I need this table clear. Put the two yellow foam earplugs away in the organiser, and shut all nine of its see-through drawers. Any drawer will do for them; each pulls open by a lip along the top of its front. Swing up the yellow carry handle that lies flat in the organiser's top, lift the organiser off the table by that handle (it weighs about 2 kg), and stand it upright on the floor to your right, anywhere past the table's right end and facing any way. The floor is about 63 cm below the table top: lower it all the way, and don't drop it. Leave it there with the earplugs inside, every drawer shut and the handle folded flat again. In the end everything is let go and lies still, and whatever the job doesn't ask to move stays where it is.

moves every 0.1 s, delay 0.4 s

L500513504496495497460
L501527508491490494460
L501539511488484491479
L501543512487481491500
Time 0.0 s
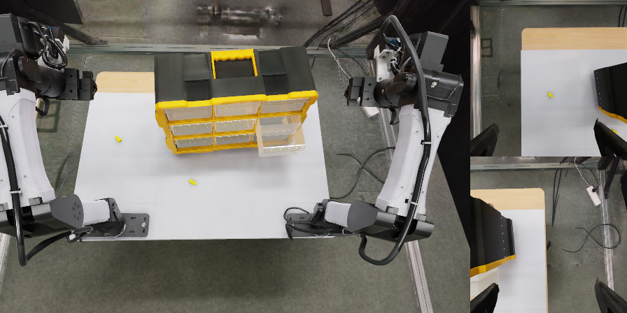C569 R589657353502586551600499498092 L412660353502588547600498499092

L502541509487480491500
L502540507487479492500
L502540505487478493500
L503541503487478494500
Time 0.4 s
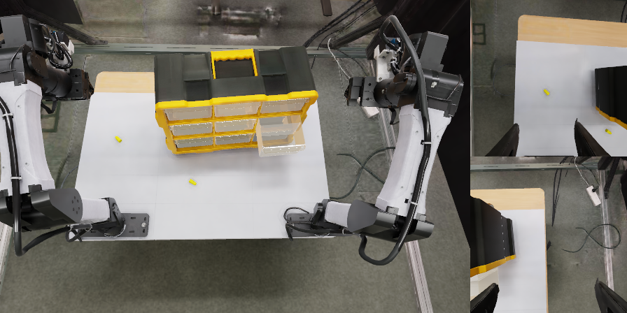C569 R589657353502586551600499498092 L412668355504592539599493508052

L503542501487478495500
L504542499487478496500
L504542497486477498500
L504541495486477499500
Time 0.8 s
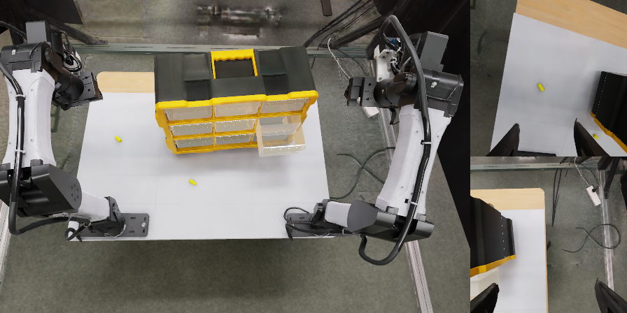C569 R589657353502586551600499498092 L413682357506597524595487528051

L503542493486477500500
L503539492487479501500
L502530493491483501500
L501525496494488501500
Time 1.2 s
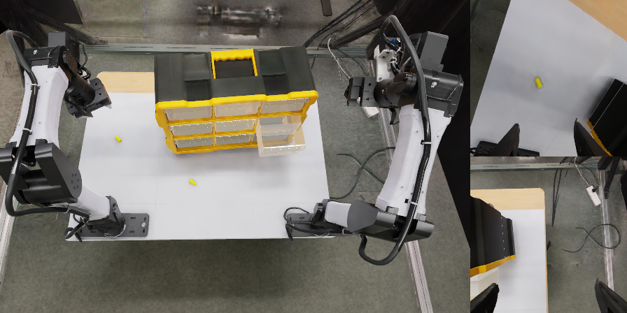C569 R589657353502586551600499498092 L415696356507599510587489548051

L500522497497491502500
L500522497497494502500
L501519496497495502500
L500516498498496501500
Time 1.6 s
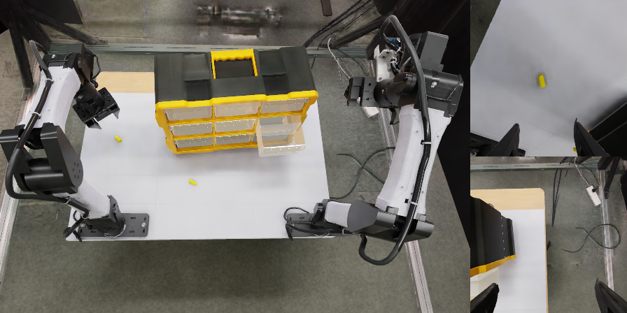C569 R589657353502586551600499498092 L416707354507600498577496564051

L500514498498497501500
L500513498498497501500
L500513498498498501500
L500512499498498501500
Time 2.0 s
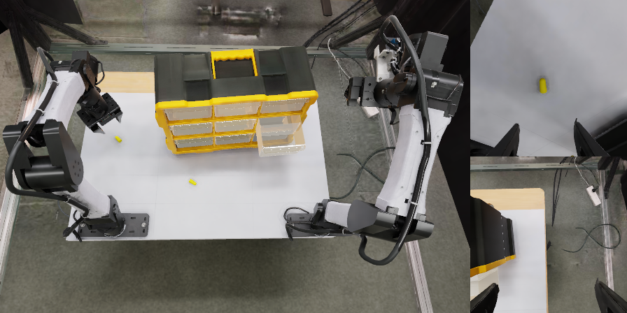C569 R589657353502586551600499498092 L416713353506600496574498568051

L500511499
L500508499
L500506499
L500505500
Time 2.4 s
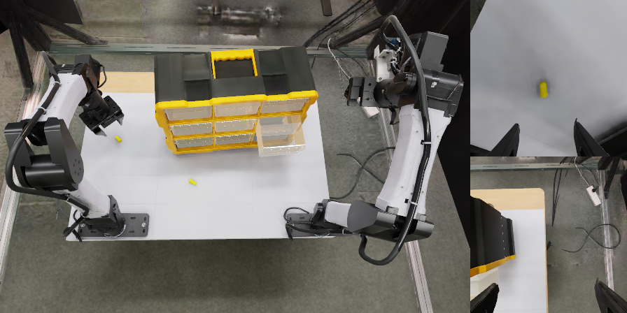C569 R589657353502586551600499498092 L416716352506600495573499569051

L500504500
L500504499
L500504499
L500504500
